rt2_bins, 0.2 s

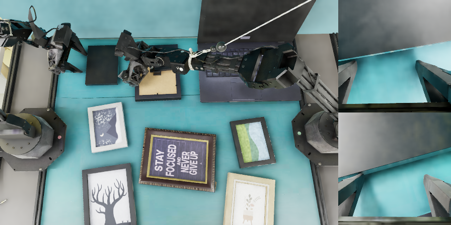R 259 191 13, 20 71 -68, 96 -27 0, 65. L 282 340 14, -10 -60 -79, -99 16 1, 65. Camera -161 32 830, 29 0 -96, -2 -100 0

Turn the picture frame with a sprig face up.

0 128 128 128 127 128 128 0 128 125 128 128 128 128 0
